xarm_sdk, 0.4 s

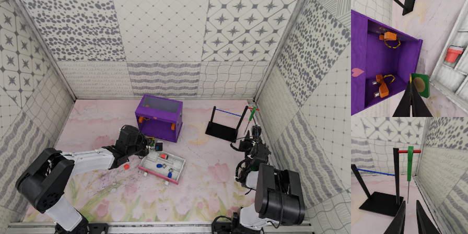R 370 -410 161, 96 -25 -11, -24 -97 11, 21. L 373 59 105, 67 -46 -58, -66 -2 -75, 2. Camera -117 -56 884, 63 -1 -78, -1 -100 1
right.set_servo_cartesian([370.0, -410.1, 161.4, 136.9, -81.1, 28.7])
right.set_gripper_position(185)
left.set_servo_cartesian([373.4, 59.4, 104.7, -127.9, -18.6, -110.7])
left.set_gripper_position(19)

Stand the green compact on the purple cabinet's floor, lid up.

right.set_servo_cartesian([370.1, -410.1, 161.6, 136.7, -81.1, 29.1])
right.set_gripper_position(195)
left.set_servo_cartesian([408.4, 39.5, 90.7, -124.6, -20.4, -113.3])
left.set_gripper_position(0)
